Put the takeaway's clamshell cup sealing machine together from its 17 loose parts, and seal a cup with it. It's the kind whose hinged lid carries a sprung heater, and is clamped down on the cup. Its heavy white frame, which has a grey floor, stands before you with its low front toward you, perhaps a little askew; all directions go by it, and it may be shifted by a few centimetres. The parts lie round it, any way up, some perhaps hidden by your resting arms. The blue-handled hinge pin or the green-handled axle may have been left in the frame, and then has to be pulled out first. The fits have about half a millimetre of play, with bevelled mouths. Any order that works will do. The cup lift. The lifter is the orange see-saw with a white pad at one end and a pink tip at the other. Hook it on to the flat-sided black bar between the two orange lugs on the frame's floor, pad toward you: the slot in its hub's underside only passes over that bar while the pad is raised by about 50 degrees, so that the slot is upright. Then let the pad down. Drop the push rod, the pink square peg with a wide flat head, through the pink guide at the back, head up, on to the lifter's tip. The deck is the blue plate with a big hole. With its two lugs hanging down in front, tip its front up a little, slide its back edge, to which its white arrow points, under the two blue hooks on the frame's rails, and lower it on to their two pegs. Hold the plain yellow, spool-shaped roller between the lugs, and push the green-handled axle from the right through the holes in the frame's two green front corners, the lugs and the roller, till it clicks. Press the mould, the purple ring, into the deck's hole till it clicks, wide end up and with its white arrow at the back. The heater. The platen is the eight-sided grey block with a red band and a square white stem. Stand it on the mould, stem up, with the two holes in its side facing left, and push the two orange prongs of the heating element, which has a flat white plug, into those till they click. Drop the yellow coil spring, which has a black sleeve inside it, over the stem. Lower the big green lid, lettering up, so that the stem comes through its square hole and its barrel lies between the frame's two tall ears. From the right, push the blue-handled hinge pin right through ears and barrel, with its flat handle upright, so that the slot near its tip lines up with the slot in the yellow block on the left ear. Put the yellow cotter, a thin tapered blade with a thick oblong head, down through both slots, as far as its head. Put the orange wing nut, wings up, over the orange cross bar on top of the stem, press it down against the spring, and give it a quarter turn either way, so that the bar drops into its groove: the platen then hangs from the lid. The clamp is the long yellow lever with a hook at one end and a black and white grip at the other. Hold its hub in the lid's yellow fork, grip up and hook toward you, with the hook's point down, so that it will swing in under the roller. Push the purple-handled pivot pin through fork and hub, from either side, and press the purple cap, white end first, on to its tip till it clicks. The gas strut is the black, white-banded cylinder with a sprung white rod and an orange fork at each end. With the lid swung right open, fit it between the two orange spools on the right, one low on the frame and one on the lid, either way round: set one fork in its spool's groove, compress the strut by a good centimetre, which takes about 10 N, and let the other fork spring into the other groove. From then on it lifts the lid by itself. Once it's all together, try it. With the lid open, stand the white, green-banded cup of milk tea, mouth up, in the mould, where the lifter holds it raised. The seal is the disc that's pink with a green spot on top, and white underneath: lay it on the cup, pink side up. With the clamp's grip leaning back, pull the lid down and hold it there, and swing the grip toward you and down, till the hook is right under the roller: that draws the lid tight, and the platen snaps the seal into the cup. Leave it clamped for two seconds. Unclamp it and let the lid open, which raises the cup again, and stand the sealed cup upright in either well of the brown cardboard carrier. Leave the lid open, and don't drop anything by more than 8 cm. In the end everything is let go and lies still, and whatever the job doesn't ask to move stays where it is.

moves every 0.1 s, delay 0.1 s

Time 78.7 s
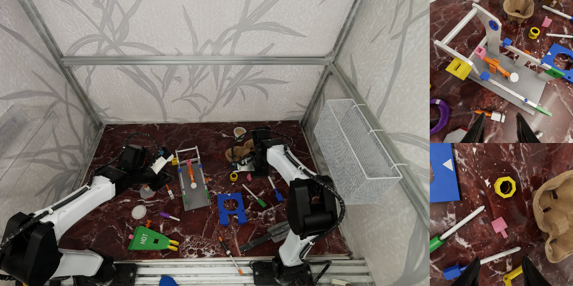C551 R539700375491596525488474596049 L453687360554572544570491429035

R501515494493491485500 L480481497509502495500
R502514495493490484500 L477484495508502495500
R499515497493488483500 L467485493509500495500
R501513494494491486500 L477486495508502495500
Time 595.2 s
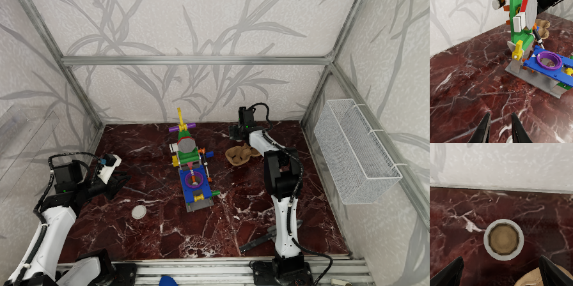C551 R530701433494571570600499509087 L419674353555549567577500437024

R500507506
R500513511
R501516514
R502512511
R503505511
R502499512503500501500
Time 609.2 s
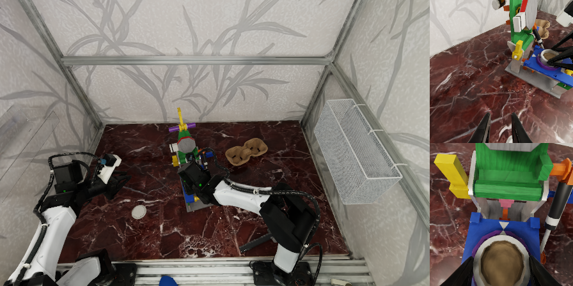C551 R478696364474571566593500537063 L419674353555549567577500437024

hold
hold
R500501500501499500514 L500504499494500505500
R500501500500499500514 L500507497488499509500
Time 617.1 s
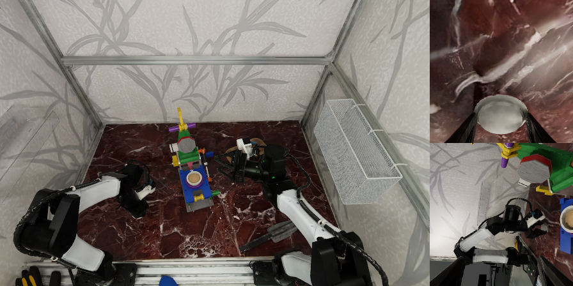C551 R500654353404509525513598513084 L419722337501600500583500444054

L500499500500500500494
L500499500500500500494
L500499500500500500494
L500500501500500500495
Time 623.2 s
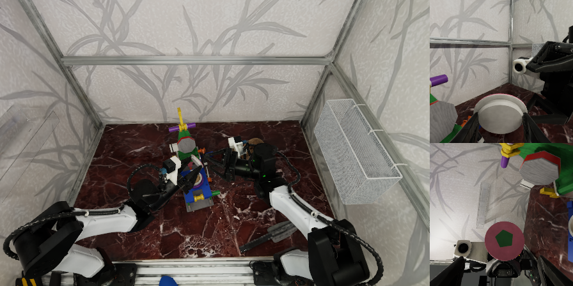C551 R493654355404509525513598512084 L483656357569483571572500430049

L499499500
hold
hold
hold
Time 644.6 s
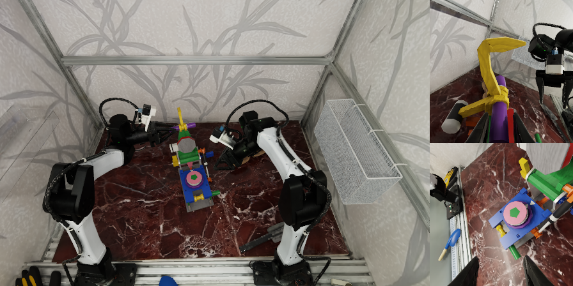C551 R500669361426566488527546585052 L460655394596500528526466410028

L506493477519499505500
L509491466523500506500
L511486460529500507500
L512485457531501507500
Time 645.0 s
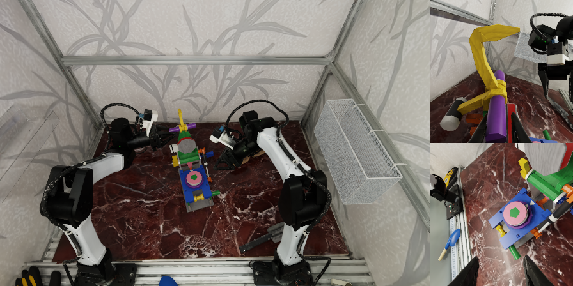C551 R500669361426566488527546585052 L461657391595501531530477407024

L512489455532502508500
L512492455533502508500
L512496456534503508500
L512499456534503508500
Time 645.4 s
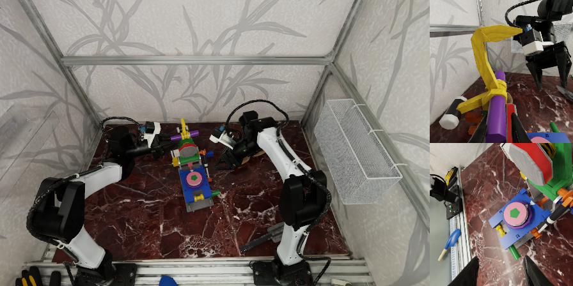C551 R500669361426566488527546585052 L465656379595502532532508405024

L512503457533503507500
L512505457533503507500
L512509459533503507500
L512512460532503508500
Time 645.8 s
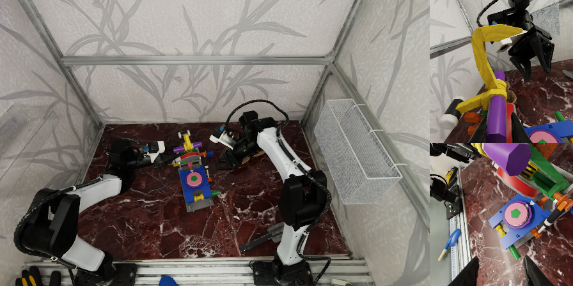C551 R500669361426566488527546585052 L468659369595501532529537412024

L511515462532502508500
L511517463532502508500
L510521464532503507500
L509523466531503507500
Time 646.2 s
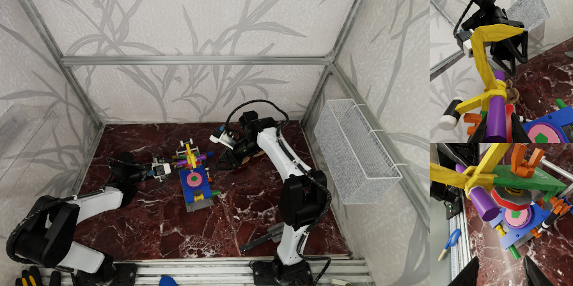C551 R500669361426566488527546585052 L472665359595502532524563426024

L508525469531504508500
L508527471530504509500
L507530473528506512500
L507532474526507515500
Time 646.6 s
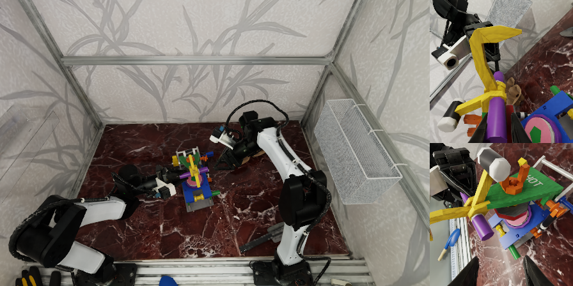C551 R500669361426566488527546585052 L474671353595502532517581444024

L506534477523508517505
L505537480519507518505
L502533483512506515500
L501533484508505514500
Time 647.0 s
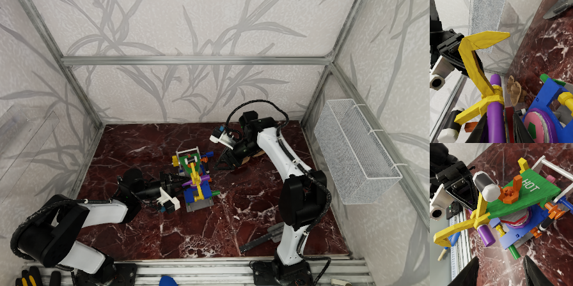C551 R500669361426566488527546585052 L476678349595509528500595470028

L500532486506504513500
L499530487504503512500
L498526488501502509500
L498524489500501508500
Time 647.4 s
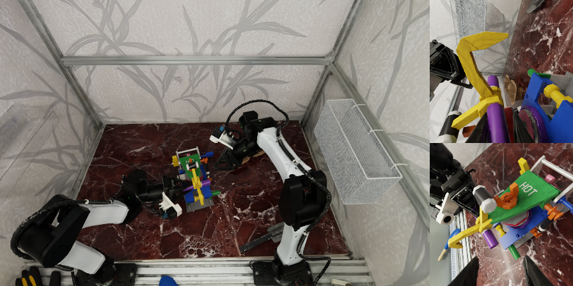C551 R500669361426566488527546585052 L477683347595515527490598480028

L497523490500501508500
L497523490500501508500
L497523490500501508500
L497523491500500508500
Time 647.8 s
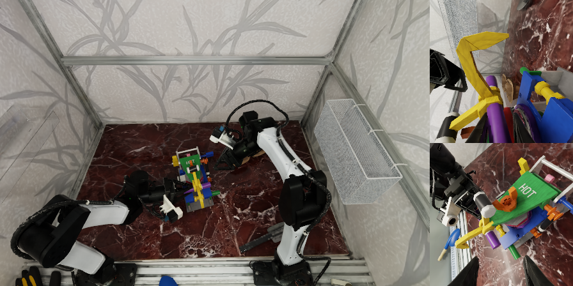C551 R500669361426566488527546585052 L477687347594520528483598487028

L497521491499500507500
L497518491497500505500
L497515492496500504500
L497514492495500503500
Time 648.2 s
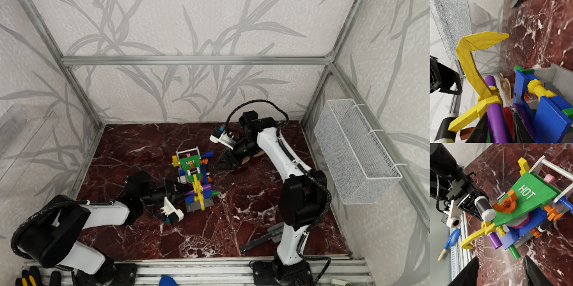C551 R500669361426566488527546585052 L477689346593523529478597491028

L497513492494501502500
L497512492494501502500
L497511492495501502500
L498510493495501501500
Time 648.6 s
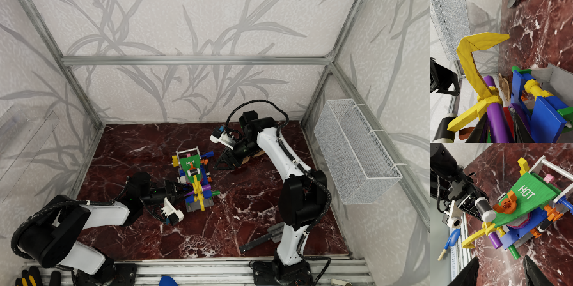C551 R500669361426566488527546585052 L477690346593524529477597490028

L498509493495501501500
L498509494495501501500
L498509494495501502500
L499508495495501502500
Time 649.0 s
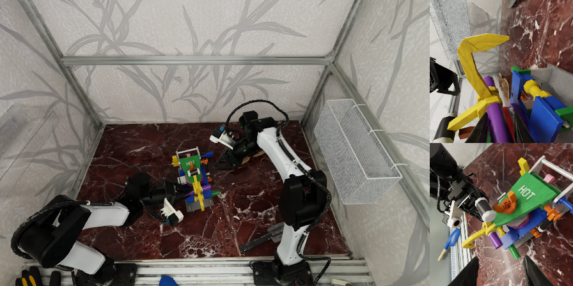C551 R500669361426566488527546585052 L477690346593524529478597490028

L499508495495501502500
R486498497 L498512493494501502500
R473497495499500500500 L497515492493500503500
R464499494 L497515492493500503500
R458501493499500500500 L498514493493500503500
R464508497 L498514493493501503500
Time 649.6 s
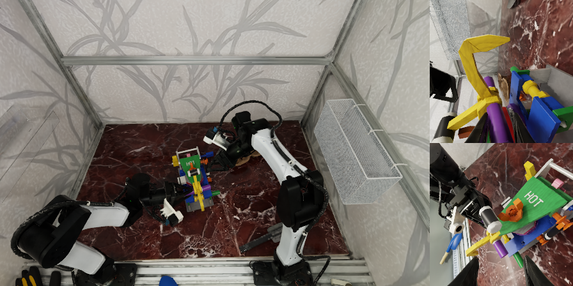C551 R493669359426566486526547584052 L476691345593524529478597490028

R469514500 L498514494493501503500
R475516502 L498514494493501503500
R478514504 L498514493493501503500
R484507505503501502500 L498514493493501503500
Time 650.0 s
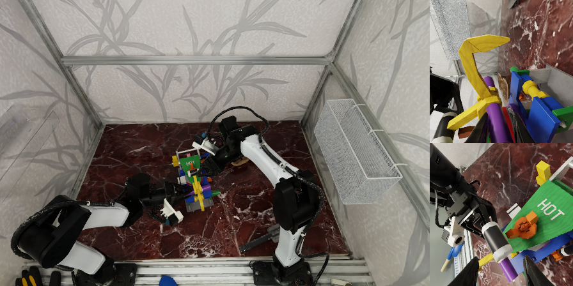C551 R485674357427567485527549583052 L476691345593524529478597489028

R490503506503501502500 L498514493493501503500
R493502505502500501495 L498514493493501503500
R494500504502500501495 L498514493493501503500
R495500503502499501494 L498514493493501503500
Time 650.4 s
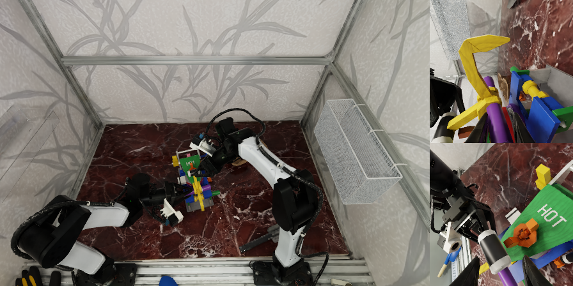C551 R483675357426566487528548583050 L476691345593524529478597489028

R495500503502499501494 L498514494493501503500
R496499498507496504494 L498514493493501503500
R498497494511493507494 L498514494493501503500
R501495490516490510494 L498514494494501503500
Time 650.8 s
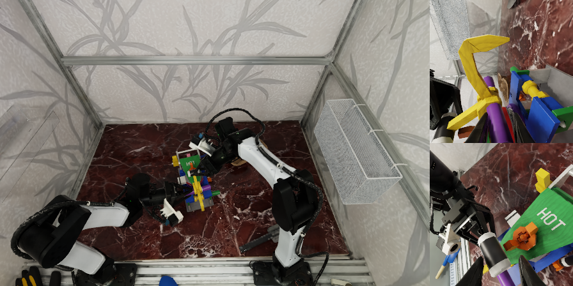C551 R482675357425565488526547584041 L476691345593525528477597488028

R501489489521487512495 L499509496496501502500
R501484489524486513500 L500507496496501502500
R501480489526484515500 L500507496496501502500
R501479488526483515500 L500506497497501502500
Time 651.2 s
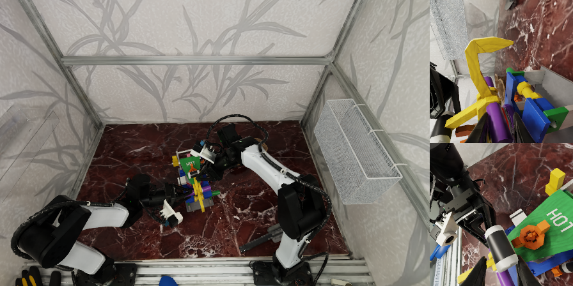C551 R483677354422562490515535593035 L476692344592526528477596487028

R500480486526482515500 L500506497497501501500
R500482484526482514495 L500506497497501501500
R501484484526482514495 L500506497497501501500
R502485483526482513494 L500506497497501502500
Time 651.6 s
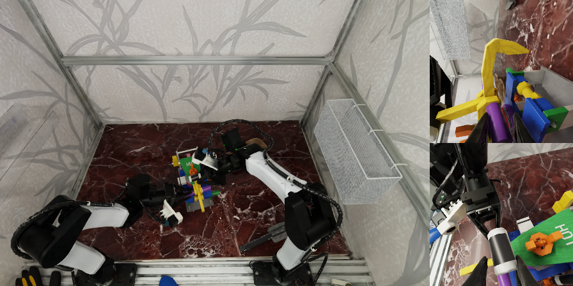C551 R484675350418556490498514599032 L476692344592526528477596487028

R502486484526482512500 L500507497496501502500
R503488484526482510500 L500506497497501502500
R503490484527482509500 L500505497497501501500
R503492483528486509500 L500505497497501501500
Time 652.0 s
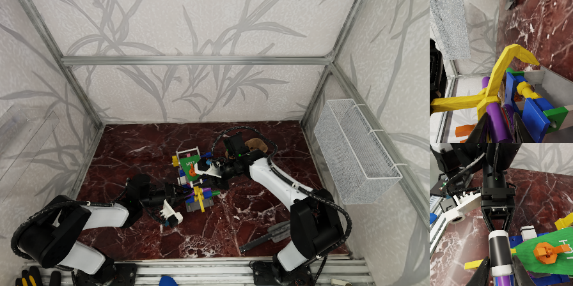C551 R485674346416553490484494598027 L476692344592526528477596487028

R504494481528489510500 L500505497497501501500
R504496483529493511500 L500506497497501501500
R501495486531495511500 L500506497497501501500
R500497489532497511500 L500506497497501502500
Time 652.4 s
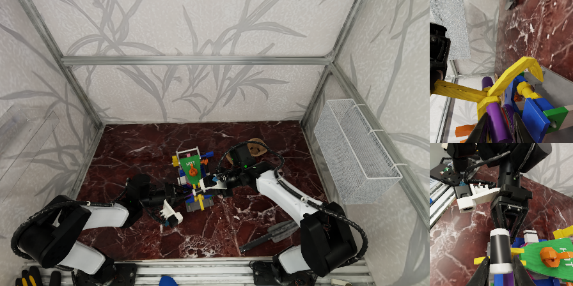C551 R487676340413550493475470592027 L476692344592526528477596487028

R500498492532498510500 L500507497497501502500
R500499496533499510500 L500506497497501502500
R499500497534499510500 L500506497497501501500
R499500499532500510500 L500505497497501501500
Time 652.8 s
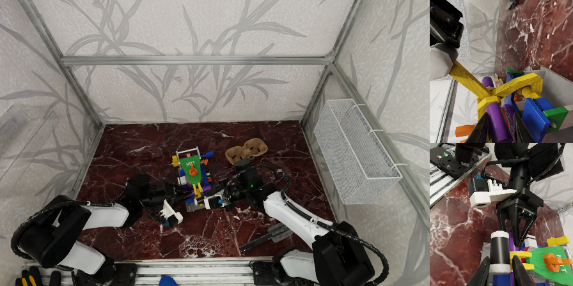C551 R489680333410543501475446581027 L476692344592526528477596487028

R499498501529500509500 L500506497497501501500
R498494504527501509500 L500506497497501501500
R497490506521501507500 L500506497497501502500
R498491505518501506500 L500506497497501502500
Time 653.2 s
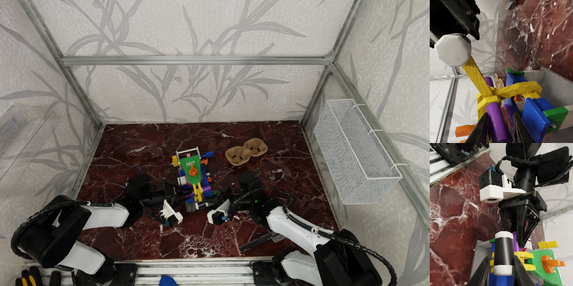C551 R489685331407535510479426564027 L476692344592526528477596487028

R499494503515500505500 L500506497497501502500
R500497501515500505500 L500506497497501501500
R500498500515500505500 L500505497497501501500
R500500498514500504500 L500505497497501501500
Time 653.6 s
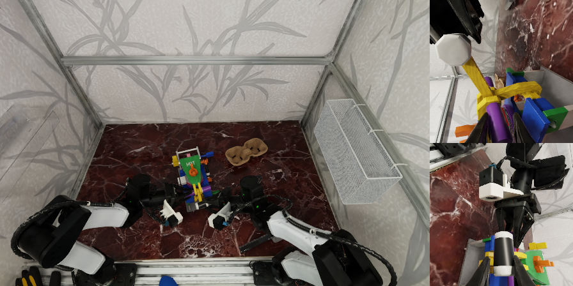C551 R489685331406530514482418555027 L476692344592526528477596487028

R500500498510500503500 L500506497497501501500
R500501498506500501500 L500506497497500501500
R500501498503499500500 L500506497497501502500
R500501498 L500506497497501502500
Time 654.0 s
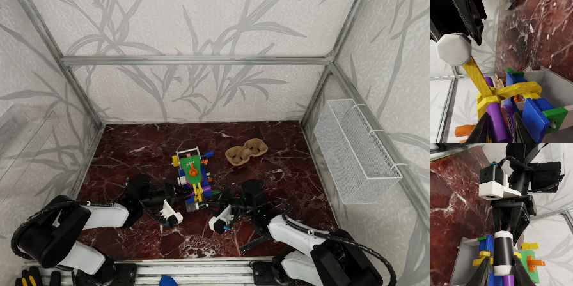C551 R489685331405526517485413547027 L476692344592526528477596486028

R500501498 L500506497497501502500
R500501498 L500505497
R500501498 L500505497
R500501498 L500505497
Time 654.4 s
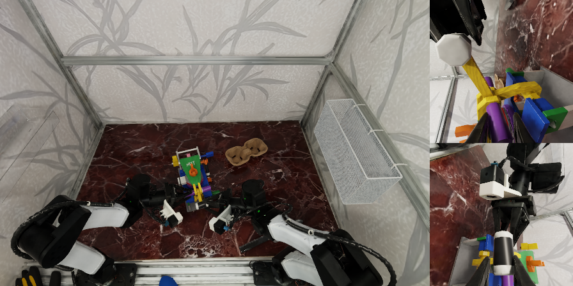C551 R489685331405526517485413546027 L476692344592526528477596486028

R500501498 L500505497
L500505497
L500505497
L500505497
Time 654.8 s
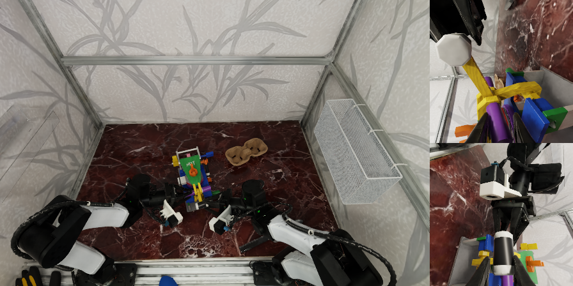C551 R489685331405525517485412545027 L476692344592526528477596486028

L500505497
L500505497
L500505497
L500505497
L500505497
L500505497
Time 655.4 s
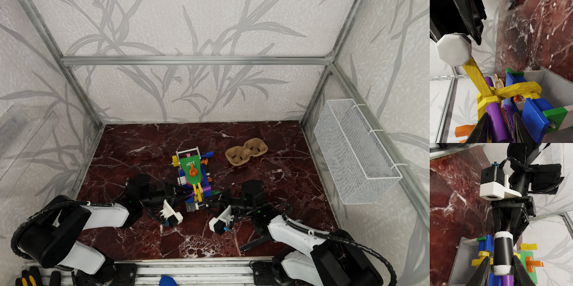C551 R489684331405525517485412545027 L476692344592526528477596486028

L500505497
L500505497
L500505497
L500505497
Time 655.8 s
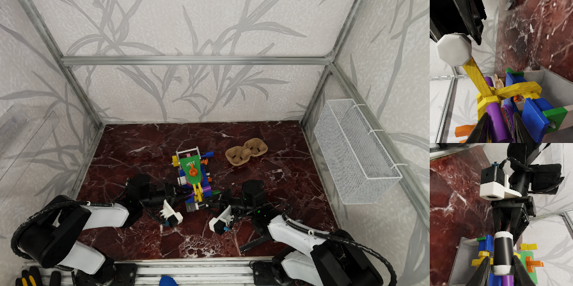C551 R489684331405525517485412545027 L476693344592526528477596486028

L500505497
L500505497
L500505497
L500505497
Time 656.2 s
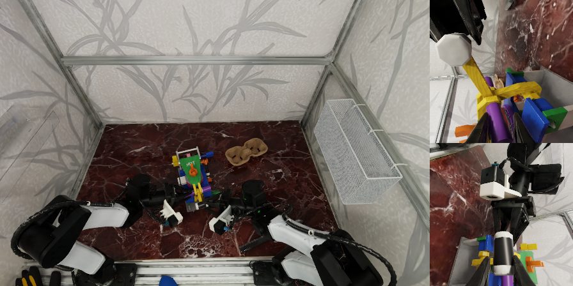C551 R489684331405525517485412545027 L476693344592526528477596486028

L500505497
L500505497
L500505497
L500505497
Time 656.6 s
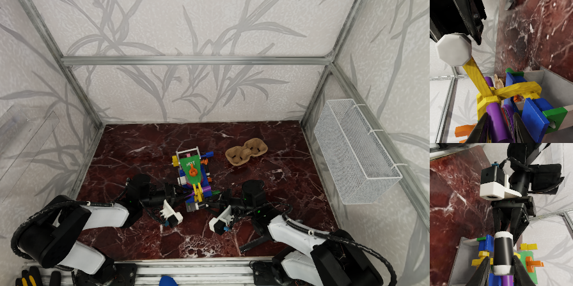C551 R489684331405525517485412545027 L476693344592526528477596486028

L500505497
L500505497
L500505497
L500505497
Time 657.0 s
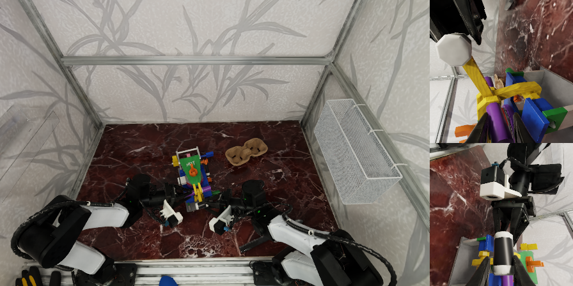C551 R489685331405525517485412545027 L476693344592527528477596486028

L500505497
L500505497
L500505497
L500505497
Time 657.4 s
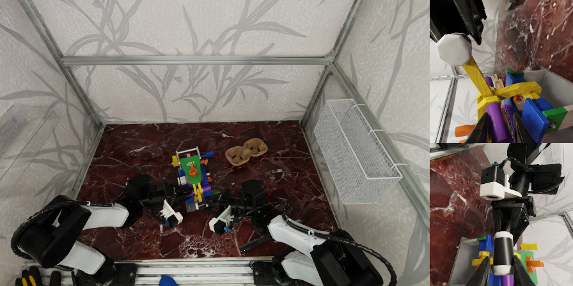C551 R489685331405525517485412545027 L476693344592527528476596486028

R498495503497500500500 L500505498
R496489507494500500500 L500505497
R496485510487500498500 L500505498
R495482513482501497500 L500505498
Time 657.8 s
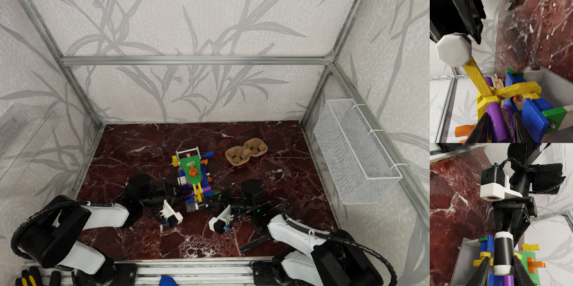C551 R489685330405526516484413547027 L476693344592527528476596486028

R496479517479502496500 L500505497
R496480519477503495500 L500505497
R497481521476503494500 L500505498
R498482522476504494500 L500505497
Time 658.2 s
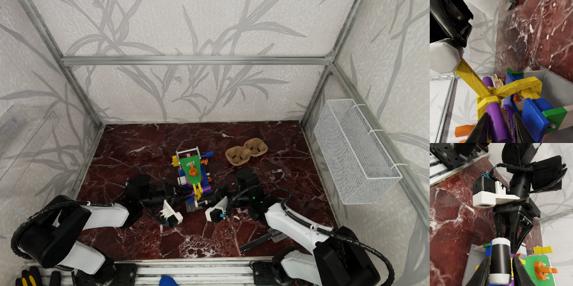C551 R487681331406535507477427564027 L476693344592527528476596486028

R499484522476504493500 L500505497
R499485521476504493500 L500505497
R499487522476503493500 L500505497
R499488522476504494500 L500505497
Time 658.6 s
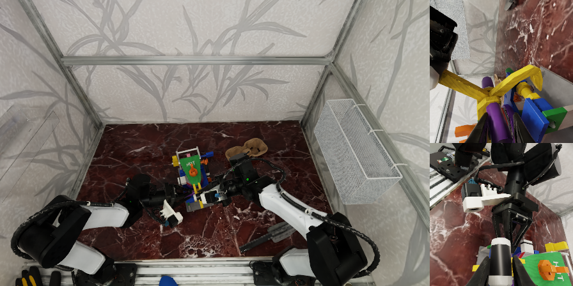C551 R485677336410544496472451583027 L476693344592527528476596486028

R499489521477507495500 L500505498
R499490520477511497500 L500505498
R499490521478514497500 L500505497
R498489524479516498500 L500505497
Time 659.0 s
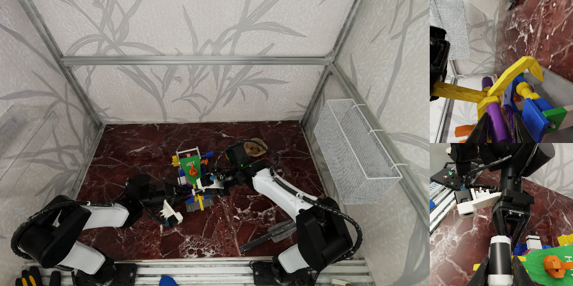C551 R485677339413549488474476593027 L476693344592527528476596486028

R497489527480517497506 L500505497
R497490529480517496506 L500505498
R497492530481518495505 L500505497
R497493531482518494500 L500505497
